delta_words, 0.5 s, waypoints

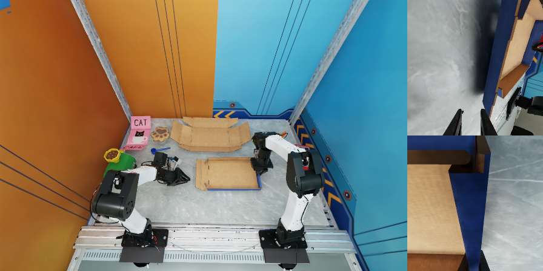R 293 830 418, 1 97 -23, 100 -1 -1, 9. L -94 835 387, 78 62 10, 62 -78 2, 20. Camera 882, 0 77 64, 100 0 0

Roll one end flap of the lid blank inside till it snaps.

R left 2 down 9 near 18 tipnear 6 close 9 L left 5 away 10 tipaway 3 ccw 1 tipleft 1 close 1
